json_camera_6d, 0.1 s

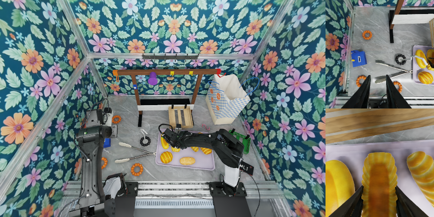R 97 228 942, 7 16 98, 99 12 -9, 58. L -273 117 729, -1 8 100, 100 1 1, 31. Camera 901, 1 -63 -78
{"right": {"position": [0.097, 0.228, 0.942], "rotation": [0.134, -0.979, 0.152, 0.988, 0.121, -0.092], "gripper": 0.058}, "left": {"position": [-0.273, 0.117, 0.729], "rotation": [0.005, -0.997, 0.079, 1.000, 0.006, 0.010], "gripper": 0.031}}

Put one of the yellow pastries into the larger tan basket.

{"right": {"position": [0.100, 0.222, 0.924], "rotation": [0.135, -0.979, 0.151, 0.988, 0.122, -0.091], "gripper": 0.055}, "left": {"position": [-0.273, 0.117, 0.729], "rotation": [0.005, -0.997, 0.080, 1.000, 0.006, 0.011], "gripper": 0.031}}
